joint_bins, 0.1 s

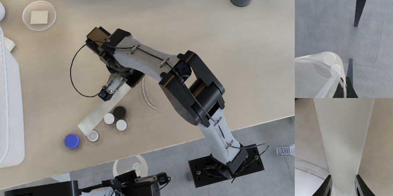R joints 35 124 91 -61 9 -89, 336 -28 16, 4 -17 -99, 83 56 -6, 38. L joints -95 86 12 0 -11 -9, 16 36 -69, 17 -29 -94, -98 -12 -14, 5. Camera -13 14 978, 27 -7 -96, -25 -97 0

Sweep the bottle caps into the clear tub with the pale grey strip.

125 124 128 126 128 138 0 128 128 128 128 128 128 0
